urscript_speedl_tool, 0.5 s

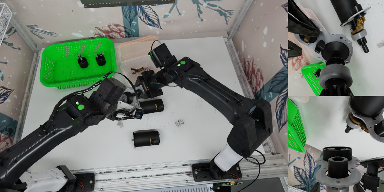R -33 649 346, -68 73 0, 38 35 -86, 42. L -108 633 303, 14 80 58, -33 59 -74, 25. Camera 847, -1 89 45, 100 1 0

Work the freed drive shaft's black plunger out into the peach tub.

speedl(in_tool([0.001, 0.001, 0.002, 0.00, 0.00, 0.00]), a=5) # right
rq_move(139) # right
speedl(in_tool([0.000, 0.000, 0.000, 0.00, 0.00, 0.00]), a=5) # left
rq_move(255) # left
